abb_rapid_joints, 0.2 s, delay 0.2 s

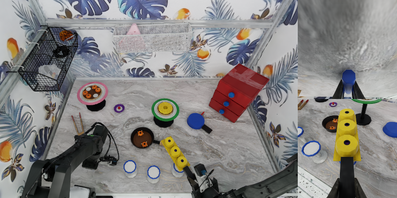R joints 112 55 35 -61 55 80, 75 -119 131, 73 38 -56, 46 -89 0, 22. L joints -9 76 33 -48 -20 85, 181 333 15, 4 35 -94, -100 9 -1, 14. Camera -116 58 874, 62 -1 -78, -1 -100 1
T_ROB_R: MoveAbsJ [112.0,55.4,35.1,-61.1,55.3,79.6], vmax, fine, tool0;
T_ROB_R: g_MoveTo 22.0;
T_ROB_L: MoveAbsJ [-9.4,76.3,33.1,-47.8,-20.0,85.1], vmax, fine, tool0;
T_ROB_L: g_MoveTo 14.4;

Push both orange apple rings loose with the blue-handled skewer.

T_ROB_R: MoveAbsJ [111.7,56.0,28.3,-53.3,55.8,79.1], vmax, fine, tool0;
T_ROB_R: g_MoveTo 0.0;
T_ROB_L: MoveAbsJ [-10.8,70.7,41.7,-62.1,-17.1,83.1], vmax, fine, tool0;
T_ROB_L: g_MoveTo 0.0;
